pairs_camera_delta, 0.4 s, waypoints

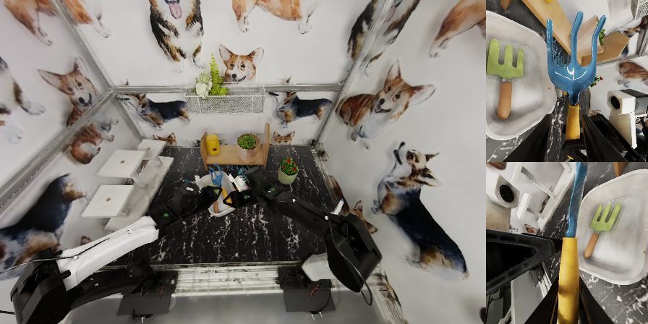R -65 167 680, -80 28 53, 56 3 83, 24. L -113 132 681, 52 -20 83, 58 -62 -52, 41. Camera 790, 0 -65 -76

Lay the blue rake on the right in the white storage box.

R: position x=+0 y=+1 z=+2 rotation rx=+0.0 ry=+0.2 rz=+0.0 grip=-24 | L: position x=+24 y=-9 z=+20 rotation rx=+1.0 ry=+2.3 rz=-0.2 grip=+1
